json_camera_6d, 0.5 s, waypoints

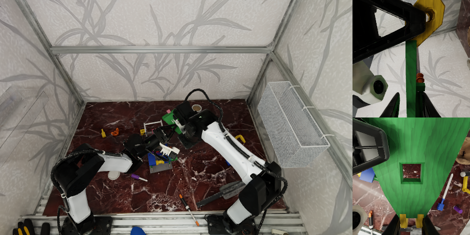R 62 99 782, -3 33 94, 82 -54 21, 28. L -10 45 798, 81 -55 20, -2 32 95, 31. Camera 892, 0 -63 -78
{"right": {"position": [0.062, 0.099, 0.782], "rotation": [-0.575, -0.778, 0.253, 0.817, -0.537, 0.207], "gripper": 0.028}, "left": {"position": [-0.010, 0.045, 0.798], "rotation": [0.583, 0.774, -0.249, -0.016, 0.317, 0.948], "gripper": 0.031}}

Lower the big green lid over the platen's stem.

{"right": {"position": [0.063, 0.096, 0.783], "rotation": [-0.575, -0.778, 0.252, 0.818, -0.539, 0.202], "gripper": 0.000}, "left": {"position": [-0.010, 0.045, 0.799], "rotation": [0.584, 0.774, -0.244, -0.021, 0.315, 0.949], "gripper": 0.032}}
